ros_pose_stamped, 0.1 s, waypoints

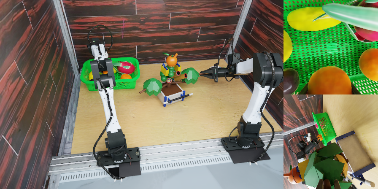R 406 -218 145, 41 86 -29, -40 -11 -91, 14. L 539 355 113, 35 -16 -92, -15 -98 11, 52. Camera -462 256 835, 72 -9 -68, -12 -99 0
right_pose: {position: {x: 0.4064, y: -0.2175, z: 0.1451}, orientation: {x: -0.743, y: 0.302, z: -0.037, w: 0.596}}
right_gripper: {position: 0.0139}
left_pose: {position: {x: 0.5392, y: 0.3548, z: 0.1126}, orientation: {x: 0.979, y: -0.063, z: 0.181, w: 0.069}}
left_gripper: {position: 0.0523}

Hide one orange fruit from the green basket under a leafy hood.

right_pose: {position: {x: 0.4064, y: -0.2173, z: 0.1564}, orientation: {x: -0.744, y: 0.297, z: -0.047, w: 0.596}}
right_gripper: {position: 0.0128}
left_pose: {position: {x: 0.5280, y: 0.3461, z: 0.1626}, orientation: {x: 0.977, y: -0.068, z: 0.186, w: 0.073}}
left_gripper: {position: 0.0410}
